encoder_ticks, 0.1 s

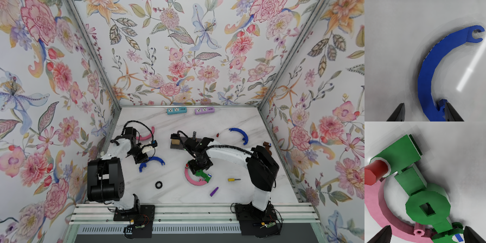R joints 52 108 78 -61 -2 27, 207 -32 55, -3 1 -100, 43 -90 -2, 75. L joints 5 90 54 -48 17 68, 282 283 55, 15 -28 -95, -89 -45 -1, 41. Camera -128 70 892, 63 -1 -77, -1 -100 0
2638,3275,2940,1355,2027,2350,75,2108,3067,2664,1501,2237,2819,41

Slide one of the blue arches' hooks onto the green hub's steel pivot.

2640,3280,2938,1371,2041,2352,76,2106,3083,2662,1515,2259,2826,40
